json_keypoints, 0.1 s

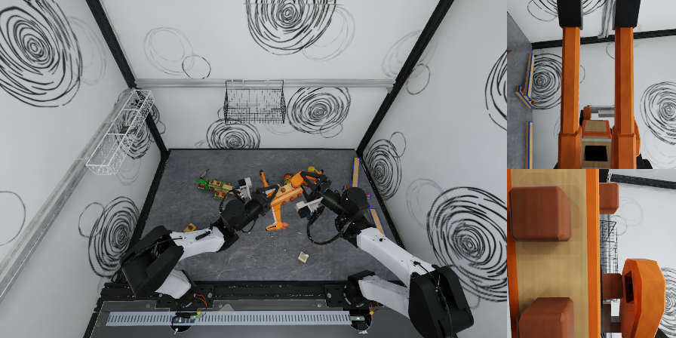R 322 -118 281, 67 74 6, -12 4 99, 62. L 292 -20 258, 65 -75 11, -14 2 99, 32. Camera -126 65 886, 64 -1 -77, 0 -100 1
{"right": {"points": [240.9, -206.0, 274.3, 326.9, -119.2, 240.6, 316.7, -116.1, 321.6]}, "left": {"points": [214.8, 70.8, 245.3, 288.9, -19.2, 283.9, 296.0, -20.4, 232.6]}}

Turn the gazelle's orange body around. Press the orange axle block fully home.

{"right": {"points": [241.1, -207.2, 271.8, 326.8, -121.0, 243.1, 318.7, -117.8, 311.5]}, "left": {"points": [214.8, 70.8, 245.3, 289.8, -19.3, 277.1, 295.1, -20.2, 239.5]}}
